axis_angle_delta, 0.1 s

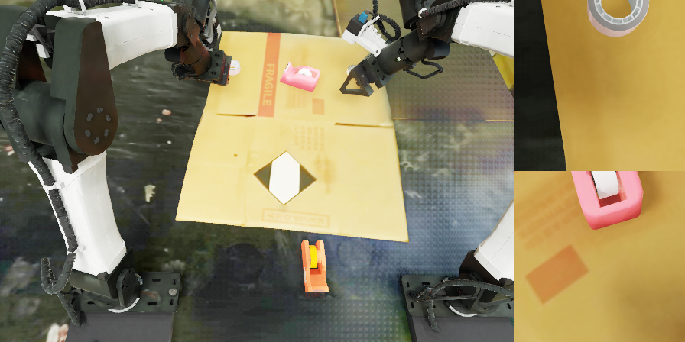R 460 -158 114, 29 45 -84, 77 -64 -8, 86. L 482 183 90, 42 -16 -89, -22 -97 7, 75. Camera -38 75 596, 46 -1 -89, 1 -100 2

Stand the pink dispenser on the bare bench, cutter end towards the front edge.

right position: 4.5 3.9 1.9; rotation: 0.08 -0.34 0.94 15.3; gripper: 8.9
left position: 4.5 -2.7 2.3; rotation: 0.48 -0.58 -0.65 5.3; gripper: 7.8
